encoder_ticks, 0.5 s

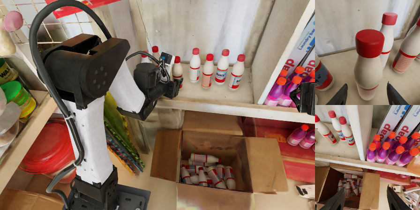R joints -7 54 44 -32 -13 -11, 295 -225 684, 74 14 -66, 18 -98 -1, 61. L joints -8 111 34 58 13 3, 446 128 564, 89 -35 -31, -36 -93 1, 57. Camera -75 20 1043, 61 22 -76, 23 -97 -10
1971,2666,2545,1682,1901,1924,61,1952,3310,2434,2713,2191,2086,57

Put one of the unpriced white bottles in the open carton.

1971,2666,2545,1682,1901,1924,60,1935,3355,2502,2710,2165,2075,57
